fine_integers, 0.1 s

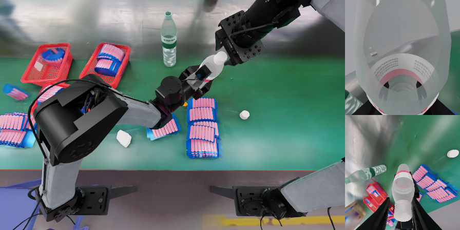R 376 -145 250, 35 14 -93, -79 -50 -37, 45. L 411 -124 137, 69 -72 3, -67 -66 -33, 57. Camera 58 -6 553, 41 1 -91, 0 -100 -1
37612,-14495,25010,-24602,13770,-3409,4550,41114,-12420,13655,16607,-10752,19917,5663

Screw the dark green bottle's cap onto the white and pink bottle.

36001,-14957,27921,-24592,13690,-3101,4606,41262,-12255,13065,16980,-10889,19839,5232
